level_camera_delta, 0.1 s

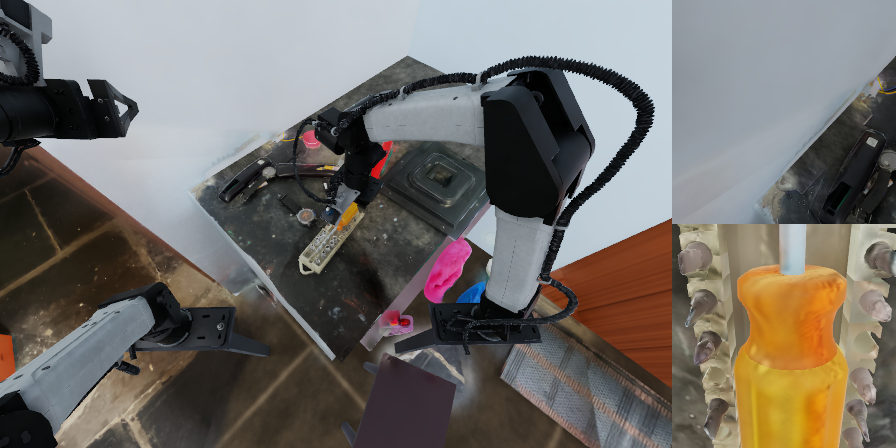R 50 520 354, 0 100 -1, -82 1 57, 45. L -352 245 339, 0 54 84, 100 1 -1, 94. Camera 565, 1 87 50, 100 -1 0

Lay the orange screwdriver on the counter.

R502505502499501500499 L500500500
